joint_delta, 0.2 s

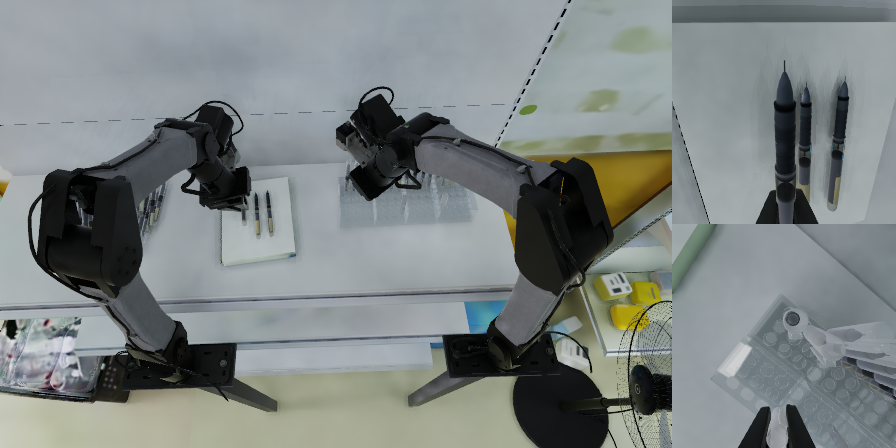R joints 35 101 78 -45 -1 -4, 329 -66 117, 28 25 -93, 63 -77 -1, 11. L joints -14 102 72 -54 12 -20, 319 199 69, 3 -21 -98, 9 -97 21, 9. Camera -132 -4 831, 46 0 -89, -3 -100 -2

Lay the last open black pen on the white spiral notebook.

R497509490504502492489 L501502483472505503491
